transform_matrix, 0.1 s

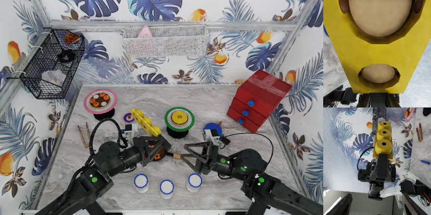R 157 -27 298, 32 95 7, 5 6 -100, 76. L 201 54 291, 51 -86 -4, 4 -2 100, 22. Camera -116 58 874, 62 -1 -78, -1 -100 1
right matrix: 0.948 0.046 0.315 0.157 -0.318 0.063 0.946 -0.027 0.024 -0.997 0.074 0.298; gripper: 0.076
left matrix: 0.860 0.038 0.508 0.201 0.509 -0.022 -0.860 0.054 -0.021 0.999 -0.038 0.291; gripper: 0.022

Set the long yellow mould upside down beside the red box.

right matrix: 0.945 0.055 0.323 0.159 -0.326 0.069 0.943 -0.025 0.030 -0.996 0.083 0.301
left matrix: 0.861 0.005 0.509 0.200 0.509 0.002 -0.861 0.054 -0.005 1.000 -0.001 0.302; gripper: 0.000
